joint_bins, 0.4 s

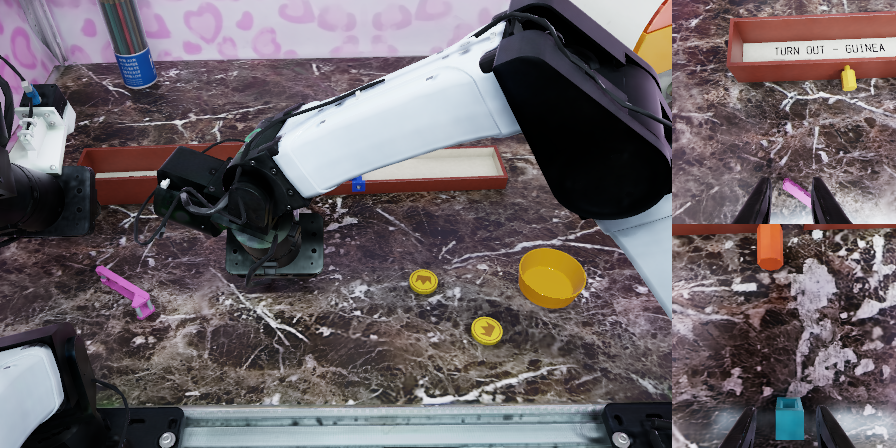R joints 71 131 98 -46 28 69, 224 119 23, 49 1 -87, 0 -100 -1, 37. L joints 16 39 28 -39 11 12, 219 336 117, 65 0 -76, 1 -100 0, 28. Camera -219 45 540, 70 1 -72, 0 -100 -2

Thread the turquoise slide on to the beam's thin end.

128 128 128 128 128 128 104 128 128 128 128 128 128 76
